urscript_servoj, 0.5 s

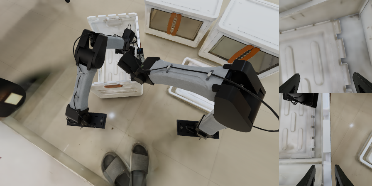R joints 60 106 73 -36 25 47, 269 19 281, 53 7 -85, 14 -99 1, 35. L joints -20 150 103 -20 -20 -13, 537 168 101, 47 20 -86, 0 -97 -23, 92. Camera -18 -13 821, 30 5 -95, 8 -100 -3
servoj([1.0400, 1.8467, 1.2782, -0.6366, 0.4317, 0.8122]) # right
rq_move(159) # right
servoj([-0.3491, 2.6138, 1.7899, -0.3457, -0.3563, -0.2186]) # left
rq_move(0) # left

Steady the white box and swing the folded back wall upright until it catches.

servoj([1.0381, 1.8369, 1.2662, -0.6302, 0.4272, 0.8026]) # right
rq_move(255) # right
servoj([-0.3590, 2.7630, 1.8261, -0.2467, -0.3583, -0.2279]) # left
